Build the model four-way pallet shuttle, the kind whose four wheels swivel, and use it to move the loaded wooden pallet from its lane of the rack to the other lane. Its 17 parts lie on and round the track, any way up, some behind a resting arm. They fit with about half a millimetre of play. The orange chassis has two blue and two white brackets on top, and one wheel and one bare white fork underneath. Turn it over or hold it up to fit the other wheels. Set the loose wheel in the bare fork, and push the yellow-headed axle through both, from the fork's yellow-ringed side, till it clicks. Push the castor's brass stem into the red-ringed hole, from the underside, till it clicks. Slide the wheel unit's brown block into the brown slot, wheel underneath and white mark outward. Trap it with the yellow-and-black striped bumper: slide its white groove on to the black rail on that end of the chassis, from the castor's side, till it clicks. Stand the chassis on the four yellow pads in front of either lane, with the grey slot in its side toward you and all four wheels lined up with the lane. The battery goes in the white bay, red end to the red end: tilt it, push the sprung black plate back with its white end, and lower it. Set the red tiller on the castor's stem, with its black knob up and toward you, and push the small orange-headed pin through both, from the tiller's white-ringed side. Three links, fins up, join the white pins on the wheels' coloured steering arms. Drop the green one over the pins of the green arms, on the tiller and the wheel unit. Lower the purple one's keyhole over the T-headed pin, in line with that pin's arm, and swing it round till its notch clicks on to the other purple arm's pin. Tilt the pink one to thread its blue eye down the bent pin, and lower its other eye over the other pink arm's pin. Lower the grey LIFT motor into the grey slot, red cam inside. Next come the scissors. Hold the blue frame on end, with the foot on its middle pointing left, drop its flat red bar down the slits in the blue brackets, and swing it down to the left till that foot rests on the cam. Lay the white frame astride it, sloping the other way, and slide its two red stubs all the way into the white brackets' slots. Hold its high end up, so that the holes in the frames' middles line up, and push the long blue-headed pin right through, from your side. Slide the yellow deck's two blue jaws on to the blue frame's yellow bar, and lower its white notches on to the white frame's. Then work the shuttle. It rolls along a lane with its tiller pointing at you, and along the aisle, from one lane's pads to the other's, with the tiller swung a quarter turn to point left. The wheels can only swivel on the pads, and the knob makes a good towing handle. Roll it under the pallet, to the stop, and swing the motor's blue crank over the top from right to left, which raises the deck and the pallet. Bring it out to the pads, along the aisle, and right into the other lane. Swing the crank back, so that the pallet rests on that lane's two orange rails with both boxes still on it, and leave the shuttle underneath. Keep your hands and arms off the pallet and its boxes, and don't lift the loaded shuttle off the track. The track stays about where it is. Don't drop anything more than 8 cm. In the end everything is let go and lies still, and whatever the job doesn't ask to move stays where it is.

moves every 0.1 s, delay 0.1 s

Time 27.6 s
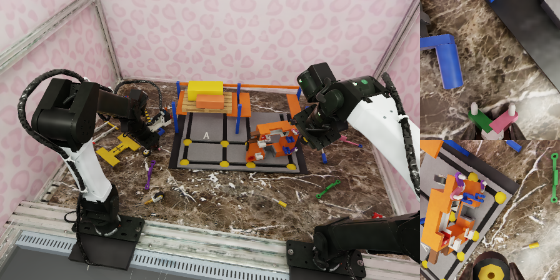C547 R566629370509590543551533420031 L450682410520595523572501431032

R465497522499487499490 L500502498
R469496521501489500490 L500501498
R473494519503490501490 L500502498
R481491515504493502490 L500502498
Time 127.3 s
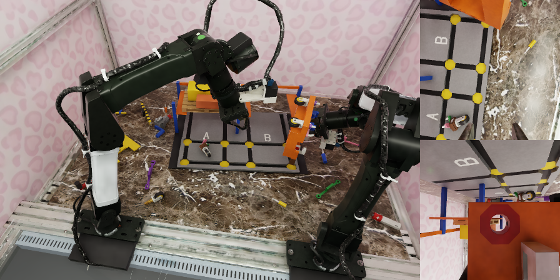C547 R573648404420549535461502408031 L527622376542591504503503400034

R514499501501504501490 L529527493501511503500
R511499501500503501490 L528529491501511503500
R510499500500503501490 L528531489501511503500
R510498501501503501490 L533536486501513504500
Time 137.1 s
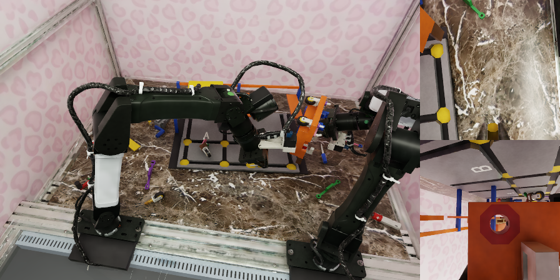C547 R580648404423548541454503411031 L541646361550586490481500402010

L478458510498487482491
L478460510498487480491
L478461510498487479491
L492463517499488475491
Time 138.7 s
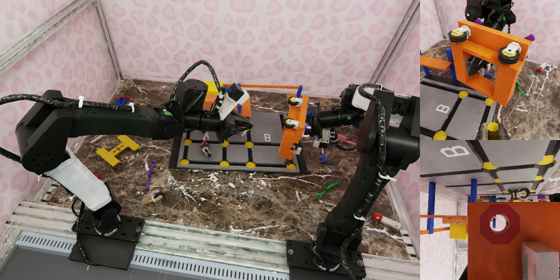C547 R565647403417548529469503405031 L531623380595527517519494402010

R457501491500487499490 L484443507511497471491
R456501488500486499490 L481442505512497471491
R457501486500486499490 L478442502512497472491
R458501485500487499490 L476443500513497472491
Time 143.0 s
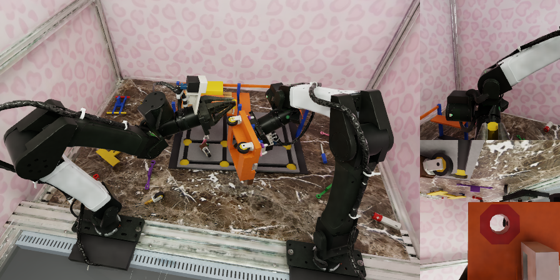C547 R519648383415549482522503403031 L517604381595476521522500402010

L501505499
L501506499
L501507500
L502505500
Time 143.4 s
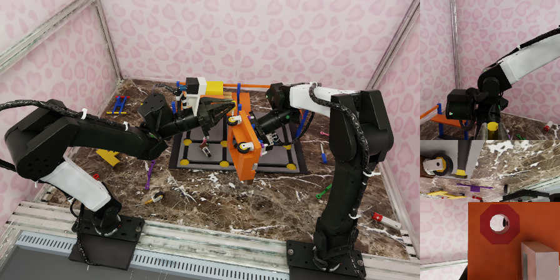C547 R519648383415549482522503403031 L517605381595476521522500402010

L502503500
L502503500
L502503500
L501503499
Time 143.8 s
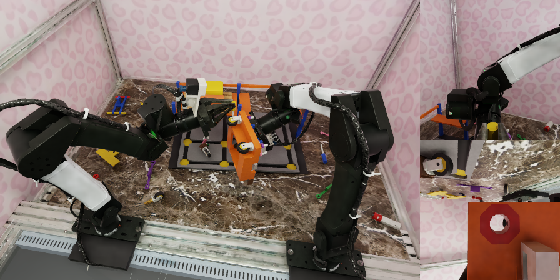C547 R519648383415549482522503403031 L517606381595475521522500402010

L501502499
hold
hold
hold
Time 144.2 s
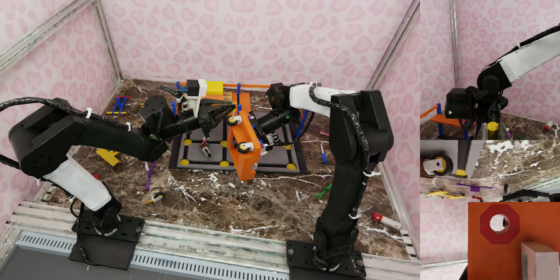C547 R519648383415549482522503403031 L517606381594475521522500402010

hold
L499501501
L498502503500499500491
L498503503
L499503502
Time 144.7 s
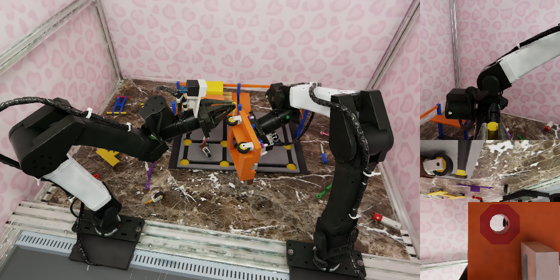C547 R519648383415549482522503403031 L517606381594475521522500402010

L499503502
L499502502
L499502502
L499502502
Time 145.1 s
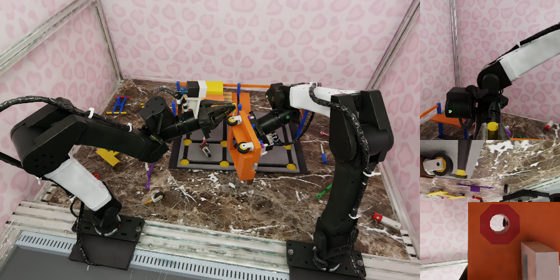C547 R519648383415549482522503403031 L517607381594475521522500402010

L499503502
L499503502
L499503502
L499501502
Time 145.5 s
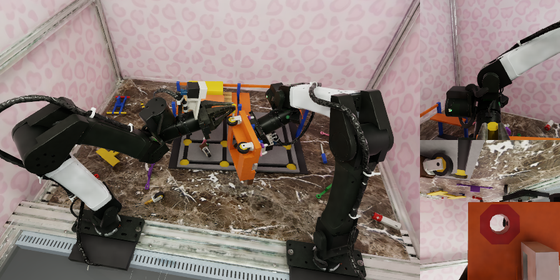C547 R519648383415549482522503403031 L517608381594475521522500402010

L499500502
L499500501
L499501501
L499501501
hold
L499501501
hold
L499502501
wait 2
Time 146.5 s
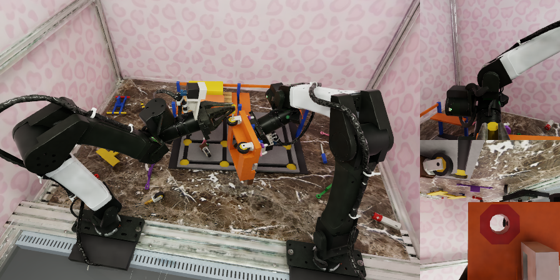C547 R519648383415549482522503403031 L517608381594475521522500403010

hold
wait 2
L500502499
L500503499501500501491
L500503499
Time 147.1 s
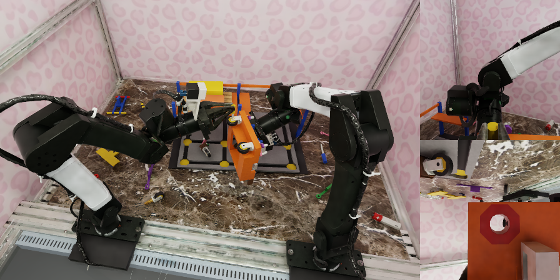C547 R519648383415549482522503403031 L517608381594475522523501403010

L500503499
L501503499
L501503499
L501503499
L501503499
L501503500
L501503500
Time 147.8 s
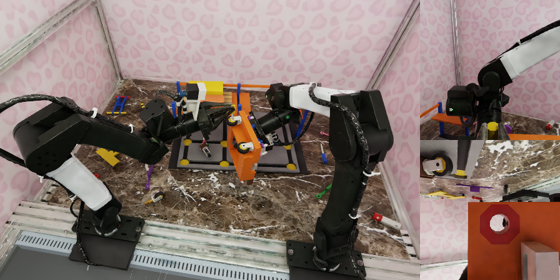C547 R519648383415549482522503403031 L517609381594474522523501403010

L501503500
L500502500
L501502500
L501502500
L501502500
L500502500
L500502500
L500502500
L501502500
L500502500
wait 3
L501502499
L502502498500501500491
L501502500
L500502502
L500501502500501500491
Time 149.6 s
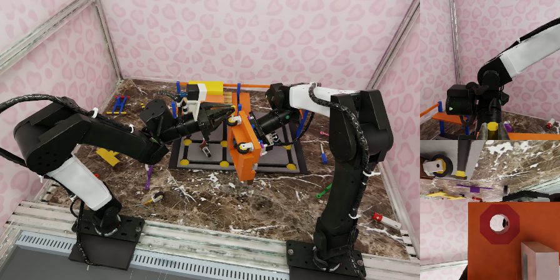C547 R519648383415550482522503403031 L517610381595476521522501403010

L500494501501501499491
L501490499503501498491
L502489497504501497491
L501488496504500496491
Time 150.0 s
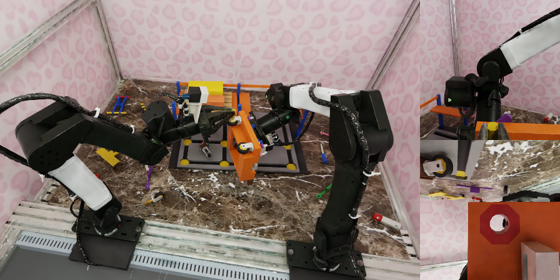C547 R519648383415550482522503403031 L517612381595479521522500402010

L501488496504499495491
L499488498503499495491
L498488498502499495491
L498488500502499496491
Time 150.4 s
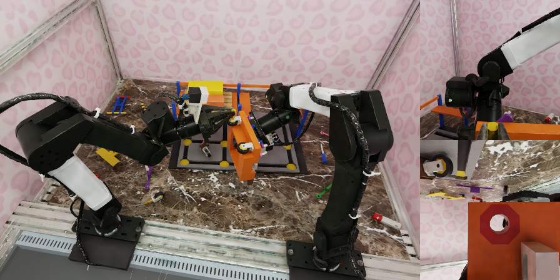C547 R519648383415550482522503403031 L517612381595478522523500403010

L497488502501499496491
L498488501502499496491
L498488501503500496491
L499488500503500496491
L499488500503500496491
L499488499503500496491
L499488499503500496491
L499488499503500497491
L499489500502500497491
L499490500502500497491
L499490499502500497491
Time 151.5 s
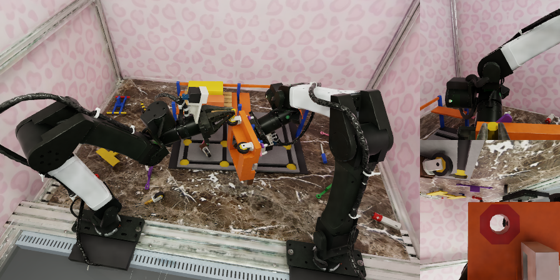C547 R519648383415549482522503403031 L517612381595478522523501403010

L500490499502500497491
L500492500
L499492500
L500494501
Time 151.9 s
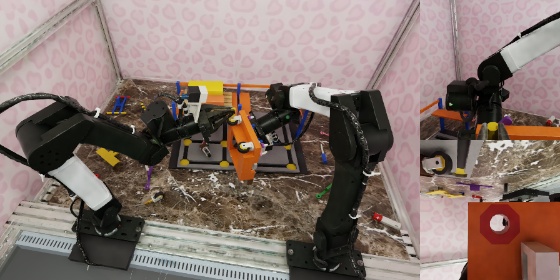C547 R519647383414548482522503403031 L517611381595476522523502403010

L500499500
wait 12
L500504501
L500506501
L500508501
L500511500
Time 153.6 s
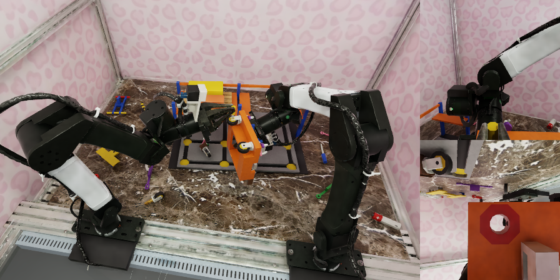C547 R519647383415549482522503403031 L517609381594474521523502403010

L500512500
L500514500
L500514500
R498498499 L500515500
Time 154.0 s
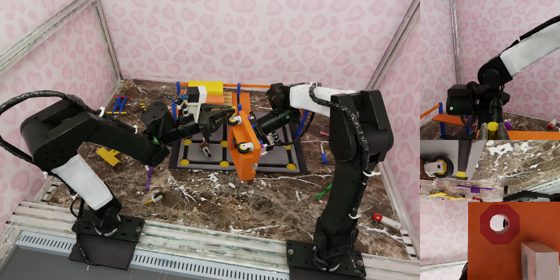C547 R519648383415550482522502402031 L517610381594473521523503403010

R498498499 L500516500498500502491
R498498499 L500517500497501503491
R498498499 L500517500497501503491
R498498499 L500517500497501504491
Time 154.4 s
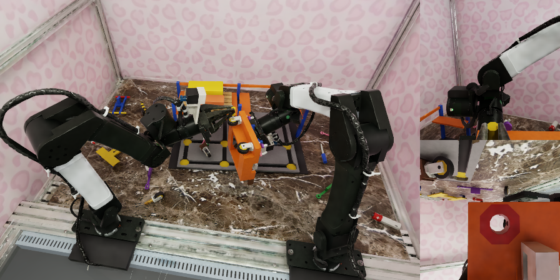C547 R519648383415550482522502402031 L517610381593471521523504403010

R498498499 L501517500497500504491
R498498499 L501517500497500504491
R498498499 L501515500497500504491
R499498499 L501510501497500504491
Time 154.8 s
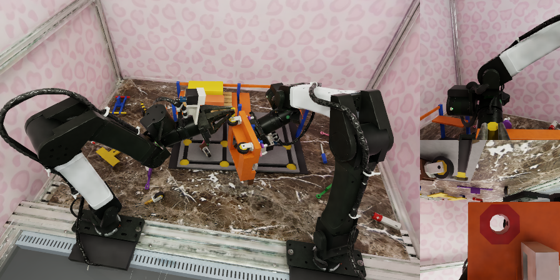C547 R519648383415550482522502402031 L517612381594472521523503403010

R499498499 L501503500
L501502500
hold
hold
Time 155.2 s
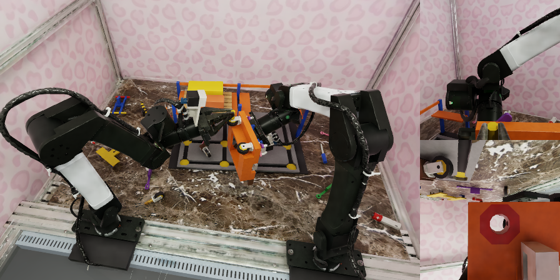C547 R519648383415550482522502402031 L517613381594474521523502403010

hold
hold
hold
hold
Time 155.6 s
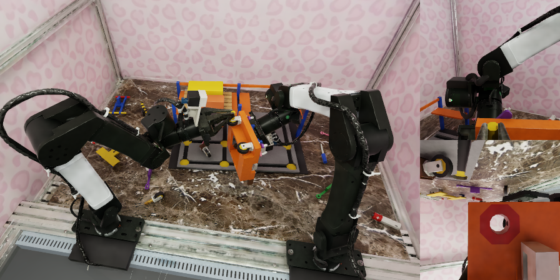C547 R519648383415550482522502402031 L517614381594475522523502403010

hold
hold
L500499501500500499514
L500499501500500499513
L500499500500500499510
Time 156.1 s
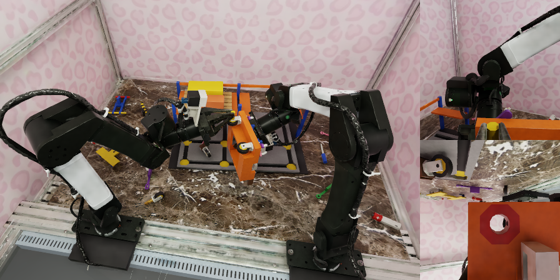C547 R519648383415549482522502403031 L517614381594476522523501403016

L500498500
R502502501 L500498500
R502502501 L500498500
R502502501 L491501498
R502502501 L485503497501500500500
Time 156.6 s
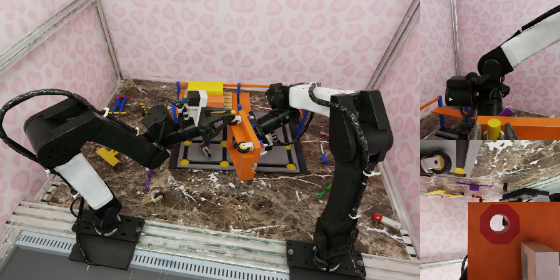C547 R518647383414548482522502403031 L517614381594476522523501403021

R502502501 L482504496
R502502501 L482501494
R502502501 L484499492
R501501501 L486500491
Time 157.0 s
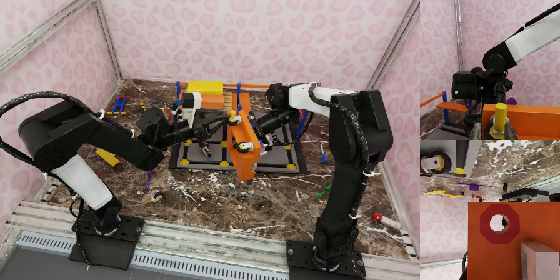C547 R518647383414548482522502403031 L513616382594477524525501403021

R501502500 L487499491
L488498491502502499500
L488498492
L488498492
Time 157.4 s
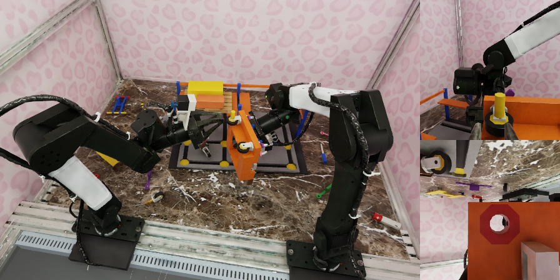C547 R518647383414548482522502403031 L510617381594477524525501403021

L490499493
L493499493
L495497493
L496497494
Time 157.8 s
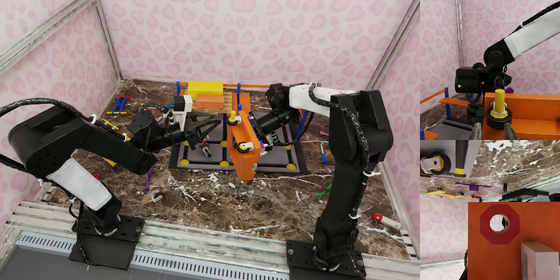C547 R518648383415549481522502403031 L508618380594477524525501403021

L496497494
L496498495
L496498495
L497498496
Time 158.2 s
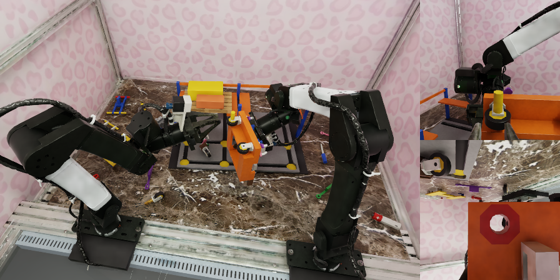C547 R519648383415549482522502403031 L507617380595477523524501403021

L498498497
hold
hold
hold
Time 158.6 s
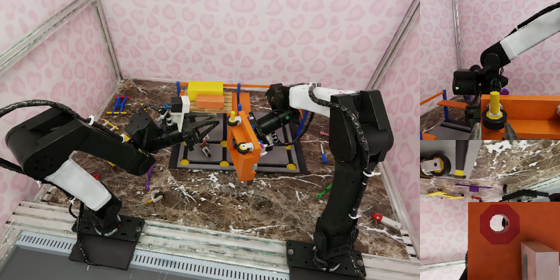C547 R519648383415549482522502403031 L507617379595476522523502403021

hold
hold
R510494504508500498490 L506510505495499504518
R520489508515499496490 L512519510491498509518
R528484509522497493490 L516532515486497514510
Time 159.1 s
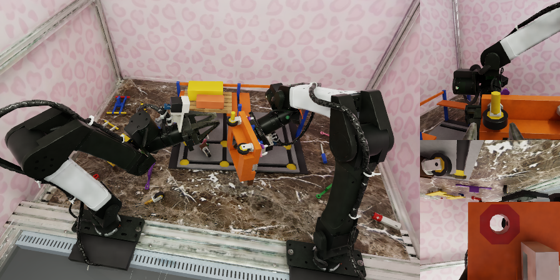C547 R519647383415550483523505403031 L507618379595477522523501403034

R533482510524496492490 L519538520484495518500
R531482509526495490490 L519542520483494520500
R529483508527493489490 L517548518483494522500
R525486508527492488490 L513552515483494524500
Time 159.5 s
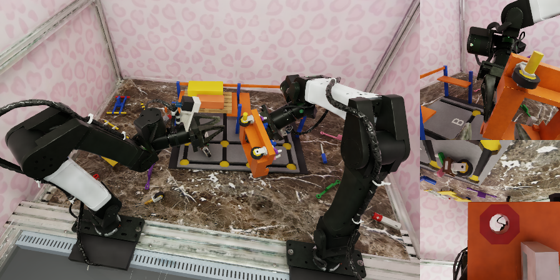C547 R529642384419559493525524406031 L511626383596494527527490404038

R523488509527491488490 L511554513483494526500
R516493511527490488490 L508554509484495526500
R510496513527490488490 L505554506485496527500
R505499516528490488490 L500555501486496528500
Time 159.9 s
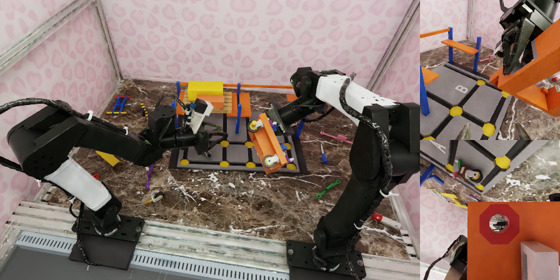C547 R535639385426567502536543417031 L513639386593519531534481408038

R502503519529490488490 L497553498487497528500
R498506520529489488490 L493550495487498528500
R496506523530489488490 L489549493488498528500
R495502527531490488490 L485547490488499529500
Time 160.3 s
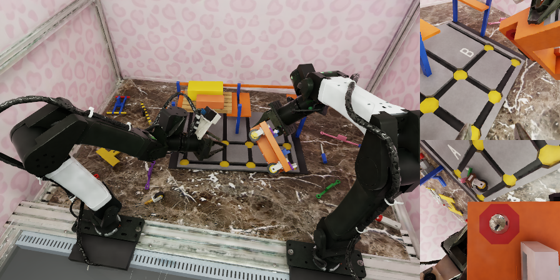C547 R536640386432572511548555432031 L512652386585544530542477412038

R495498529533491489490 L483545487488500529500
R494494531534492489490 L479542485489500530500
R493492533535492490490 L476540482489501530500
R493488534536493490490 L471537480489502530500
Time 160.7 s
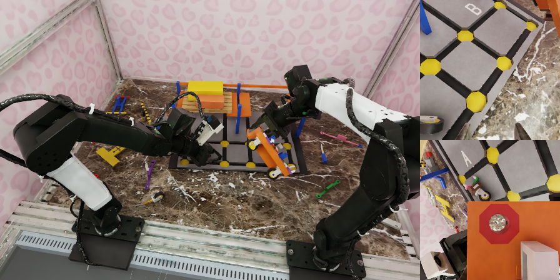C547 R534641387437575521560564451031 L508663383571566525549478416038

R492485536537493490490 L468535478489502530500
R492480536539494490490 L465530477489503531500
R492476538540495490490 L463527475489504531500
R492471538541496491490 L459523474489505532500
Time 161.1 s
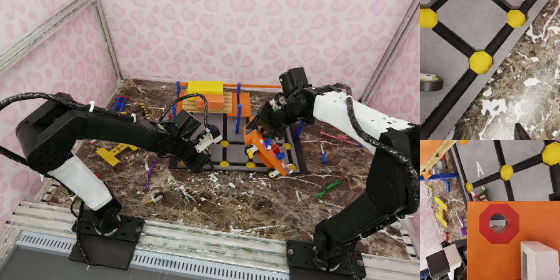C547 R532642390441574533569567472031 L500670378554583517554482418038

R491467539541497491490 L456520472489505532500
R491462538542498492490 L453516471489506532500
R490458538543498493490 L451512470489507533500
R491453536544499493490 L448507470489507533500
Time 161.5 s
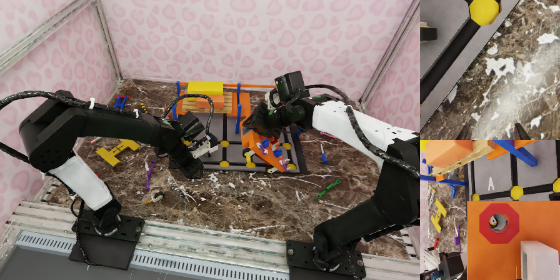C547 R530640392444569546575566494031 L491674372533594508555488417038

R492448536545501494490 L446503470488508533500
R492442534546502495490 L444498470488508534500
R493437532547503496490 L442494470488509534500
R494432529548504497490 L445490471488509533500
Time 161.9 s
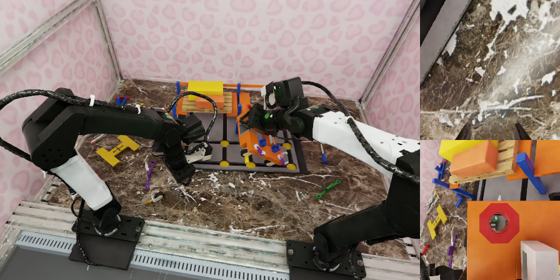C547 R527636394446559559580559514031 L480674366510600499554494416038

R495428526549505498490 L446487472489509531500
R497423523549507499490 L453487476490508528500
R499429523541508502490 L463490482492507521500
R501427520540509503490 L467490484492506519500
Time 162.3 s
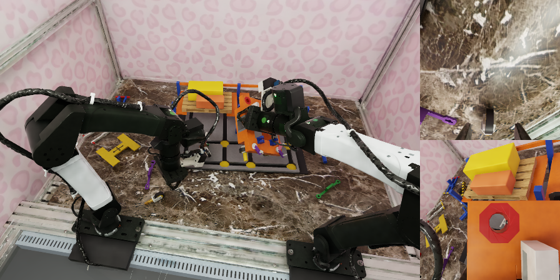C547 R525630395447545572582548531031 L471672361491599493550498413038

R502433520535508504490 L472492487493506516500
R503433515535509504490 L477492489494505514500
R504432513534509505490 L480494491495504512500
R505432511534509506490 L483495492496504511500
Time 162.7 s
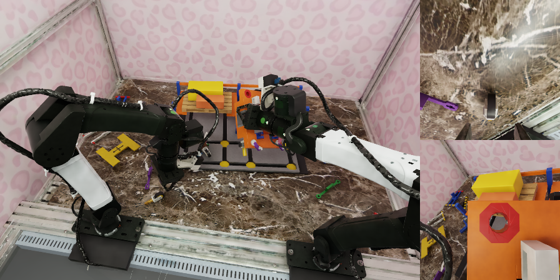C547 R525625395449534579584541537031 L468671360485598490548499412038

R505432510532509507490 L484495492496504511500
R506436511529509507490 L484495492496504510500
R506437510528508508490 L485496492496503509500
R506439509527508508490 L486496493496502507500
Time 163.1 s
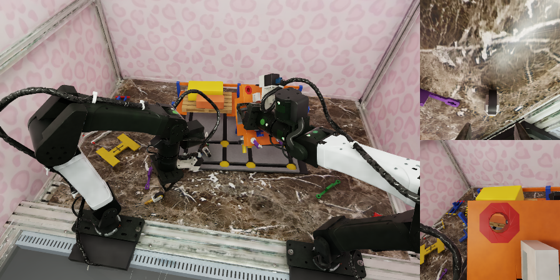C547 R525621395450526583584536540031 L466670359481598490547500412038

R507439507527508508490 L490497494497501506500
R506439506527508508490 L493498496498500504500
R507439506526508509490 L496499497
R507442507524508509490 L498500499
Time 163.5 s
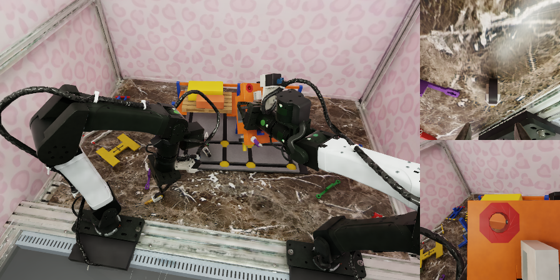C547 R525618394451521584585533542031 L464670358475596488545500411038

R507444508522508509490
R506446508521507509490
R506448508520507509490
R506448508520507509490
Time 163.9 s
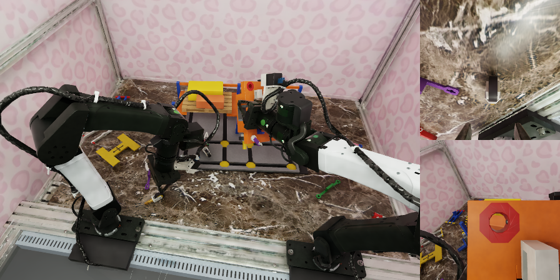C547 R525617394451518585585532542031 L463669357475596487545500411038

R506449508520507509490
R505450507519506509490
R504454506517505509490
R502459504515503508490
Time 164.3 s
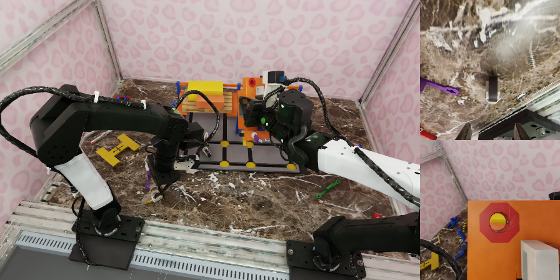C547 R526614395454513588587530540031 L463669357475596487545500411039

R501464503513501508490
R499469502511500507490
R499474501508500506490
R499480501506500505490
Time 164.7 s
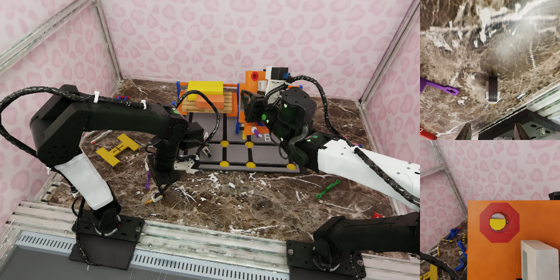C547 R527609396456505590587529540031 L463669358475596487545500411039

R498485501504499504490
R498491500503499502490
R498497500
R498502500
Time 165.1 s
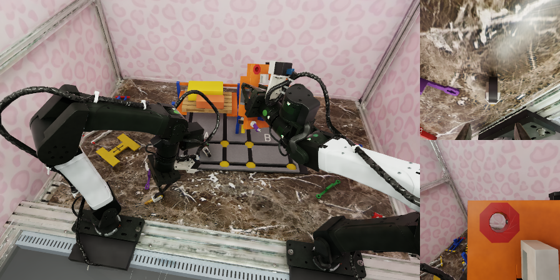C547 R527603397457498590586530542031 L464669358475596488545500411039

R498504500
R498504500
R499503500
R499503500
